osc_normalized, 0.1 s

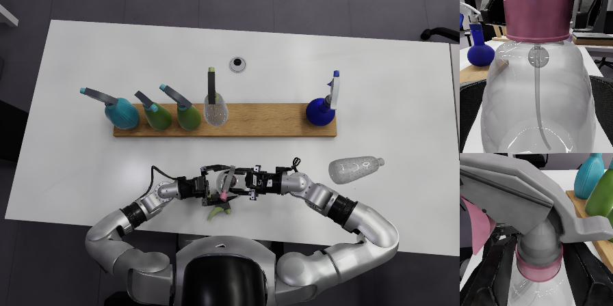R 209 -3 171, 8 96 -27, 100 -8 0, 34. L 208 -10 126, 16 -99 4, -99 -16 2, 72. Camera 140 -20 859, 20 2 -98, 1 -100 -2

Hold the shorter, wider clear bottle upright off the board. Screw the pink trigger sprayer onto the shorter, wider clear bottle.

[0.022, 0.001, -0.001, 0.000, 0.000, -0.062, 0.28, 0.021, -0.001, -0.003, 0.002, 0.000, 0.053, 0.15]
